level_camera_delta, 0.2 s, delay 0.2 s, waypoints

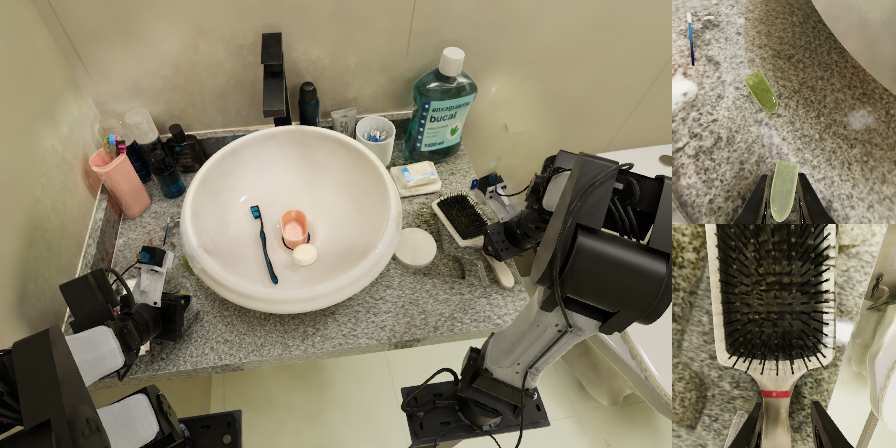R 301 693 433, -11 95 29, 92 -1 39, 36. L -281 704 328, 19 70 69, 98 -8 -20, 22. Camera 720, 0 82 57, 100 0 0

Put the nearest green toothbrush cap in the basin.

R496509494497501500501 L500499501500500500490
